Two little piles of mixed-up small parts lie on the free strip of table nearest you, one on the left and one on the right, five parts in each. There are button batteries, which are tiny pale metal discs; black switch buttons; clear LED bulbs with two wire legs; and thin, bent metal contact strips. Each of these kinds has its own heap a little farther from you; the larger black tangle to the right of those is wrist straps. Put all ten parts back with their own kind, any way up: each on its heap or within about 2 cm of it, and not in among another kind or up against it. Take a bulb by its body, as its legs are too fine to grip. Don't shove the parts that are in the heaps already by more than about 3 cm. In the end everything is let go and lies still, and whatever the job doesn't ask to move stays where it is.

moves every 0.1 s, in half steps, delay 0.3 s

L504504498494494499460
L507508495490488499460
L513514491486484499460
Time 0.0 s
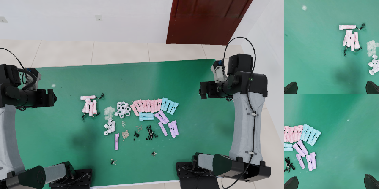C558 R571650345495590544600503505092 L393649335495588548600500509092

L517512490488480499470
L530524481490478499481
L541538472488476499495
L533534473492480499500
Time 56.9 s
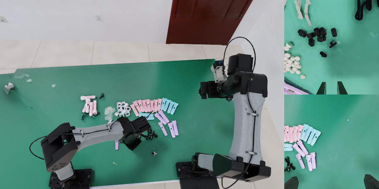C558 R571650345495590544600503505092 L481717305505600502566498425017

L463492462510566499500
L465492463510564497500
L465494463510564497500
L463494462510566497500
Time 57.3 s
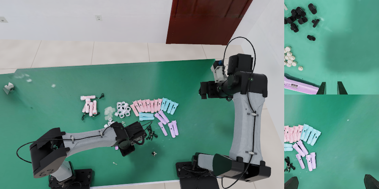C558 R571650345495590544600503505092 L476717299506600503542500409017

L463496462508566499500
L463496462508566499500
L463498462508564499500
L463500460508564499500
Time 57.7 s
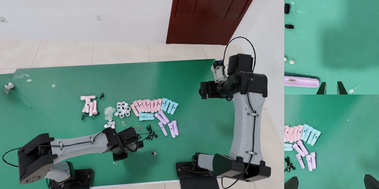C558 R571650345495590544600503505092 L470716294507600503514502401017

L465502463506562499500
L472502473506548499500
L474506478504542500500
L478508478504538502500
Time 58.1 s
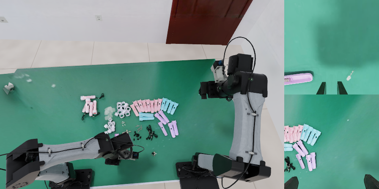C558 R571650345495590544600503505092 L465716288508600503485504401017

L478510476502536502500
L478508476502534502500
L482506480502526500500
L485510485500522500500
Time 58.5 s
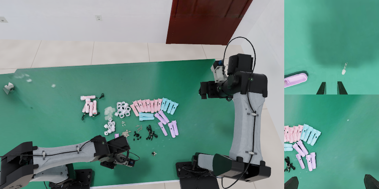C558 R571650345495590544600503505092 L462717286507600502469505405017

L485514487500518502500
L487516487500516504500
L491514487500512502500
L491514487500510502500
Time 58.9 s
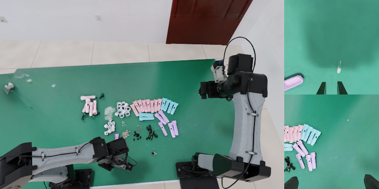C558 R571650345495590544600503505092 L460718285506600502460504408017

L491512489500508502500
L491512489500508502500
L491510489500508502500
L491510489500508502500
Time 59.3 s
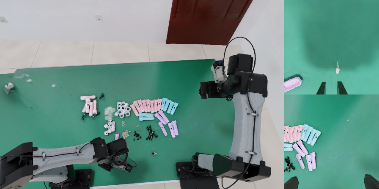C558 R571650345495590544600503505092 L460719285506600502459504409017

L493506493
L496502498
L500500498
hold
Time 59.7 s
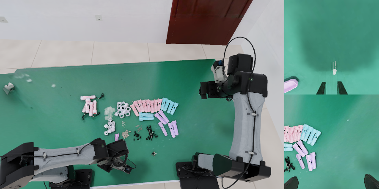C558 R571650345495590544600503505092 L459720283504600501456503410017

hold
hold
hold
L500506500500500502500
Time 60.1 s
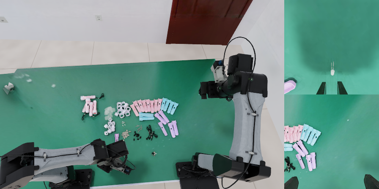C558 R571650345495590544600503505092 L459720283504600501455503411017

L500514500498500504500
L498520500497500508500
L494520497497500510500
L494520497497498510500
L496520498497498508500
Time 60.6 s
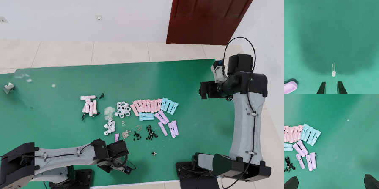C558 R571650345495590544600503505092 L460721283504600501455503411017

L496518498497498508500
L496516500497498506500
L498514500
L498512500
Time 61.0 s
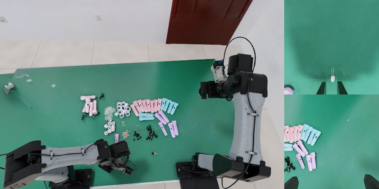C558 R571650345495590544600503505092 L459723283501600500455500411017

L496510500497498506500
L496510500
L496508500
L498506500
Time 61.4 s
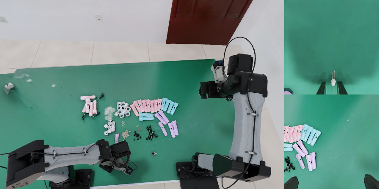C558 R571650345495590544600503505092 L460724283501600500455500411017

L498506500
L500504500
hold
hold
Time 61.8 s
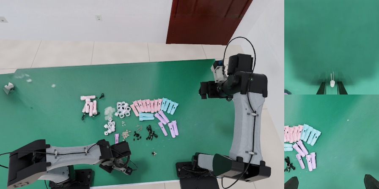C558 R571650345495590544600503505092 L459725283499600499455499411017

L500502500500498500483
L502500500500498500483
L498502498
L498500498
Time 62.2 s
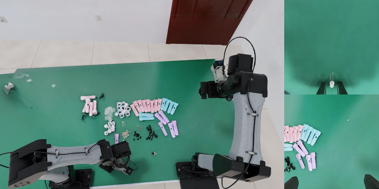C558 R571650345495590544600503505092 L459725283500600500455500411004

L500500498
L500502498
L500500500
hold
L500500500
L504494500500500496496
L508486503503500492496
L517470510505496484496
L525452516508490475496
L528446543511480473496
L526448565510474477496
L521456572508472483496
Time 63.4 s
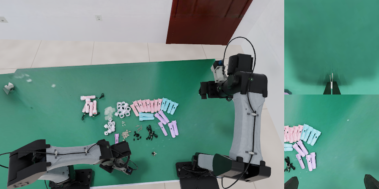C558 R571650345495590544600503505092 L461723284503600501456502410004

L521462580507472487496
L516472588505470492496
L510480587502470498496
L508484589500470498496
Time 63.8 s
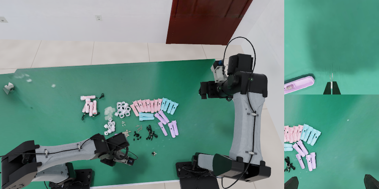C558 R571650345495590544600503505092 L463718293511599506470509405004

L508484591500468498496
L508484589500470498496
L508484589500470498496
L510484591500468498496
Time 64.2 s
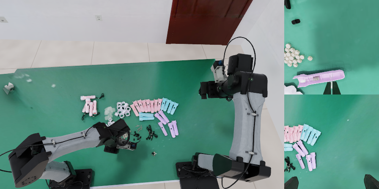C558 R571650345495590544600503505092 L464717307509599507488508401004

L509484579500472496496
L507488579500470496496
L505488577500470498496
L504490565500476498496
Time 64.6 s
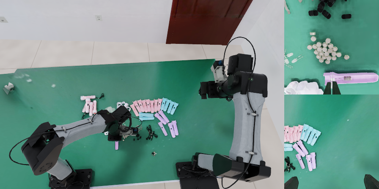C558 R571650345495590544600503505092 L465717321507600506504506400004

L503496555498478500496
L500502546498480500496
L500506546498480500496
L499500532498486500496
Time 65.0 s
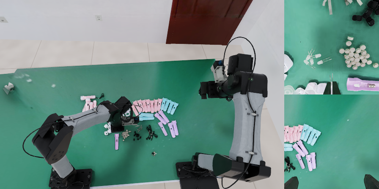C558 R571650345495590544600503505092 L465718330505600505517504402004

L500500522498488500496
L501502516498488500496
L499506516498488500496
L497506514498488502496
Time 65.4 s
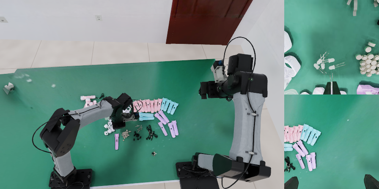C558 R571650345495590544600503505092 L465721334503600502524501403004

L499500516500492500496
L499500514500494500496
L499500514
L497502512500496500496
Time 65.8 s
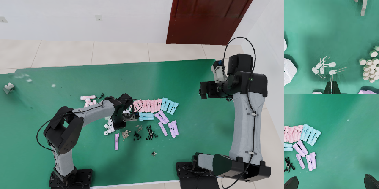C558 R571650345495590544600503505092 L465724333500600499529499404004

L499498514
L499494514
L501492514
L499492514
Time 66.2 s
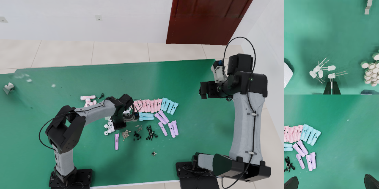C558 R571650345495590544600503505092 L464725333499600498529498404004

L499492514
L499492514
L501492512
L501494508
L500496504
hold
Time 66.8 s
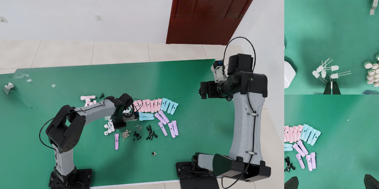C558 R571650345495590544600503505092 L464724335500600499530499405004

hold
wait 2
R496504498496486500460 L502500500500500500514
R493508493492472497460 L502500500500500500508
R481518488490460497460 L502490502502500498500
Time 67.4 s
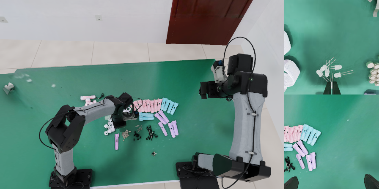C558 R571650345495590544600503505092 L464724335500600499531499405004

R475520488492454497460 L504484504504500496500
R462534474492454497470 L505466507509496493500
R449552463490456497489 L507450509513492489500
R449552461492462497500 L507442511515492487500
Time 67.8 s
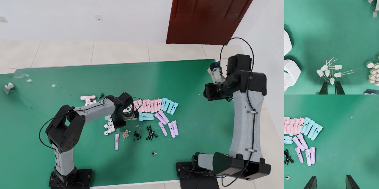C558 R569653343491592539598502519022 L464724335500600499531499405012

R448546459498466498500 L488432499515486487500
R448548457498468498500 L469432485513482489500
R446556453494468497500 L453436470509478493500
R463542466496476498500 L462456472505482494500
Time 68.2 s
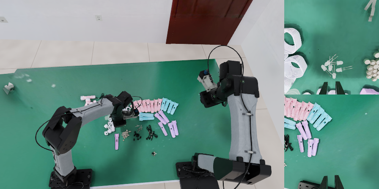C558 R563661337486594531593501537011 L465718337504600504533503406012

R465542467496478498500 L453472466500482498500
R459548464496476496500 L440484456496480502500
R452558455495472493500 L429482447494478503500
R469544467497482494500 L449482463498484502500
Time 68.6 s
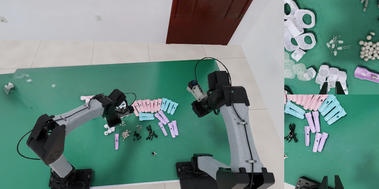C558 R555669331483595527587502550011 L459710334507599508542504409012

R473544467497484494500 L449482463498484502500
R467550465497484494500 L440486454494482503500
R460560454495480493500 L427484445491480505500
R473544467495488493500 L449488461496484504500
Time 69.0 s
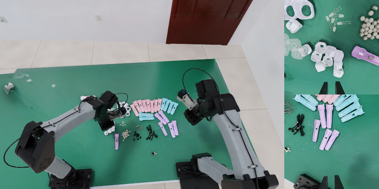C558 R548676326481596522578501562011 L450707328504600505550502413012

R475544468497488494500 L451488463494484503500
R467550467497486492500 L442490454487482507500
R460562454495480491500 L429488447485480507500
R475546468497490494500 L451490461494486503500
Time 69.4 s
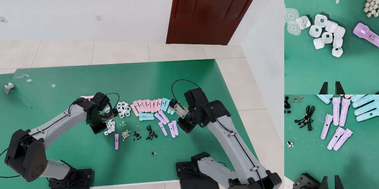C558 R541684320480596518570501571011 L441705322501600499558499418012

R477544468497490492500 L455488464494488503500
R471548467499486492500 L450484459490486503500
R464560457497482490500 L438482456488482505500
R481546470497490492500 L459488468494490501500
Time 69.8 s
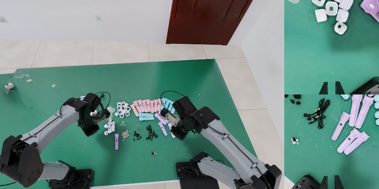C558 R534692313481597513561501580011 L431702316498600492566495425012

R479548470497490490500 L472480477504494498500
R471554469497484488500 L478470478512494497500
R471558463495482488500 L478466480514494497500
R473560461495478486500 L485468485518496496500
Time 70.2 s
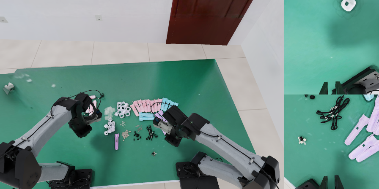C558 R528699308481598510551501586011 L424699312497599486573493432012

R473558463497474486500 L493474489518498496500
R483548470499480488500 L497480492516500497500
R488544475499480486500 L497490492508500499500
R488540479501480488500 L497500492
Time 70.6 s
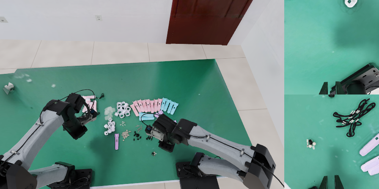C558 R521707301484599505536501593011 L421693310500600496576497435012

R490540481501478486500 L497502492
R499530488501484490500 L497502492
R501526490501482490500 L497502492
R503526492501478490500 L497502492
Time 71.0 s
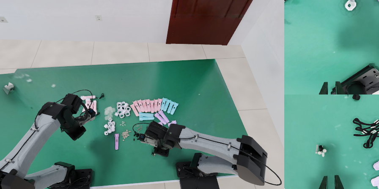C558 R517713298488599503525500597011 L421692310501600499576499435012

R503528490501476488500 L497504492
R503526492503476490500 L499504494
R503522492503482492500 L498504496
R507522495503482492500
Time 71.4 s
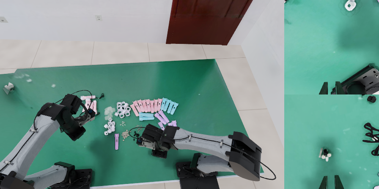C558 R516716296491600501518500598011 L421691310501600500576499435012

R508526497503482490500
R510526497503480490500
R512522497503484490500
R512514497503488492500
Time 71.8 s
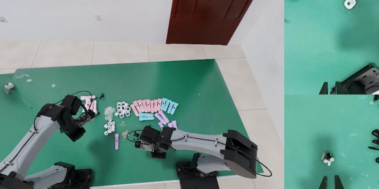C558 R515718296493600501510499599011 L421692309501600499576499435012

R510512499503492494500
R510510499501494494500
R510510499501496494500
R508510499500496496500
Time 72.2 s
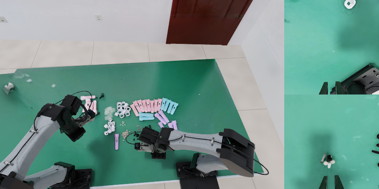C558 R515719296494600501505499600011 L421692309501600499576499435012

R508508499
R506506499
hold
hold
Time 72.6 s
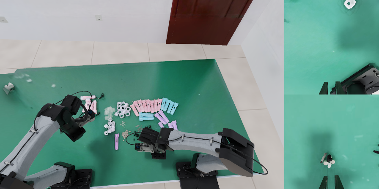C558 R516720295496600501504499600011 L421692309501600499576499435012

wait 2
R502510498498500496500
R504516496497500492500
R504520496497500490500
R502518496497500492500
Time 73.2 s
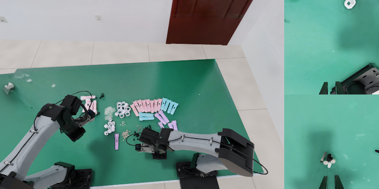C558 R516721295496600501503499600011 L421692309501600499576499435012

R500516500
R500510500
R500506500498500498500
R500506500
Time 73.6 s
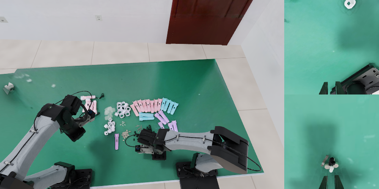C558 R517725295502600499502501600011 L421692309501600499576499435012

R500508500498500496500
R498508500
R498504502
R496504502
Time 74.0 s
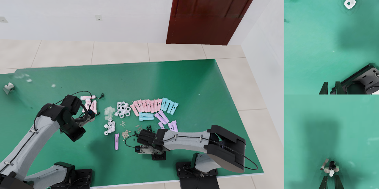C558 R517726295503600499502501600011 L421692309501600499576499435012

R496504502
R498504502
R498502502
R498504502
R496504502
R496502502
R498504502
R496502502
R496504502
R498504502
R498504502
R496504502500502500489
R496502502500502500489
R498502498
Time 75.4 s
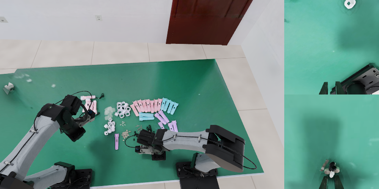C558 R517726295504600499502501600011 L421692309501600499576499435012

R498502498
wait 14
R504500498498502498497
R510496499
R516496497499500494497
R520494498497502492497
R526492496497502492497
R526490498497500492497
R512484501500500500497
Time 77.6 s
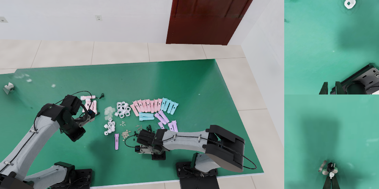C558 R518726295506600499502501600003 L421692309501600499576499435012

R499476506503500508497
R485462515506502519497
R476452520510504525497
R461452535510506523497
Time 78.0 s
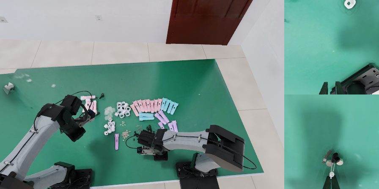C558 R521725294508600498501502600003 L421692309501600499576499435012

R445454549508508519497
R441458553507508517497
R436468558505508511497
R436478562501510506497
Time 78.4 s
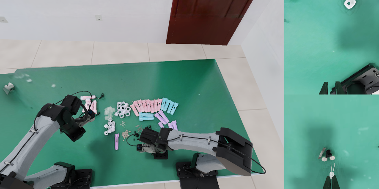C558 R517720297499600502504498600003 L421692309501600499576499435012

R429480570502510504497
R427480574502510504497
R427478572502510504497
R427480572502510504497
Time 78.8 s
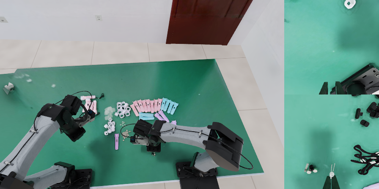C558 R508719306498600503509498600003 L421692309501600499576499435012

R429480572502510504497
R431482572501512506497
R433482570501512506497
R435480568501512506497
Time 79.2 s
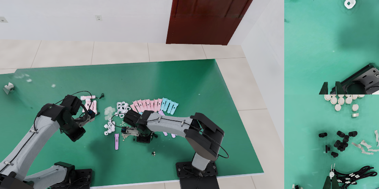C558 R496719317498600503513498599003 L421692309501600499576499435012

R433480570502514504497
R444480559502512504497
R444484561501514506497
R448486560502514504497
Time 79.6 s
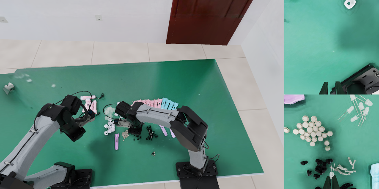C558 R486718327499600503517498599003 L421692309501600499576499435012

R457486550502514504497
R466496541500514502497
R470500537500514502497
R472504538500512502497
